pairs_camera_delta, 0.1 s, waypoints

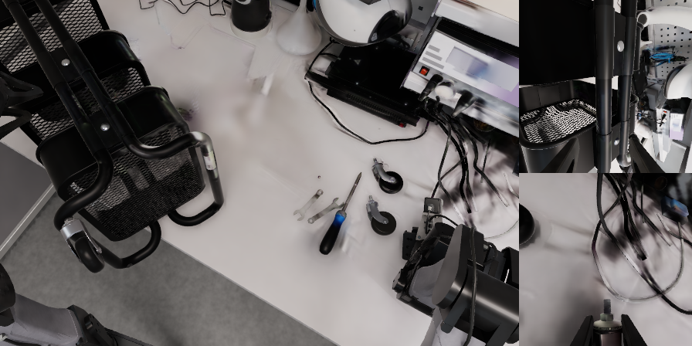R 392 134 950, 46 -32 83, 88 9 -46, 27. L -358 -107 651, 48 -19 86, 58 -66 -47, 47. Camera 969, 0 -42 -91

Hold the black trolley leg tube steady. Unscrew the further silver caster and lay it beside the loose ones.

R: position x=-1 y=+16 z=+12 rotation rx=-0.6 ry=-0.3 rz=+0.1 grip=-27 | L: position x=-1 y=+0 z=+0 rotation rx=-0.1 ry=-0.2 rz=+0.1 grip=+1
